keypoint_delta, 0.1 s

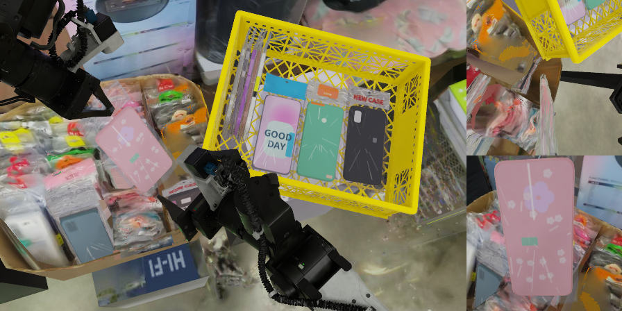R -16 733 196, -70 43 57, 64 4 77, 94. L -137 687 289, 60 80 -4, 64 -52 -56, 1. Camera 928, 8 95 30, 100 -8 0

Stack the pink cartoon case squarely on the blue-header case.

R489497501495486507503481512 L496492498503497501509494494
